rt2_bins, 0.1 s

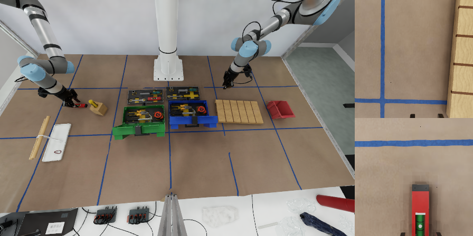R 365 -665 36, 0 0 -100, -100 2 0, 42. L 291 419 124, 0 0 -100, 100 0 0, 31. Camera 856 -3 807, -42 7 -91, 6 100 5

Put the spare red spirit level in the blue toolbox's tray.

0 128 128 125 128 128 128 133 128 128 128 128 128 128 165
